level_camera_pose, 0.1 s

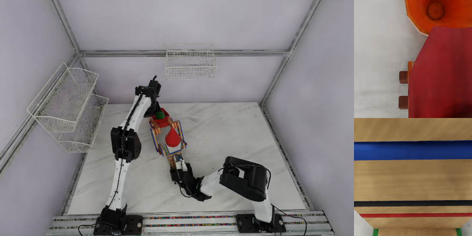R 5 865 397, -33 50 80, 93 0 38, 63. L -148 739 652, -13 94 32, 93 0 38, 3. Camera 878, 0 76 65, 100 0 0
R501716349467550580593500538063 L463685413487594532593500538003

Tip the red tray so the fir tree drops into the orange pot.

R501716349467550580593500538022 L463684412487594531592500538016
